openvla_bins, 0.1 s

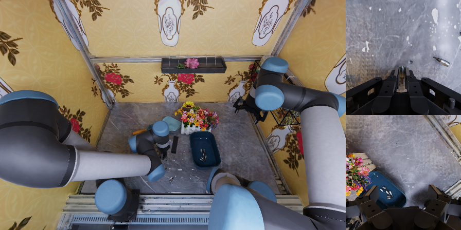R 361 14 712, 3 65 76, 74 50 -45, 85. L -51 242 884, 2 64 77, -17 76 -63, 10. Camera 880, -2 -64 -77

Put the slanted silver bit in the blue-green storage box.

128 128 128 128 128 128 255 128 128 128 128 128 128 0
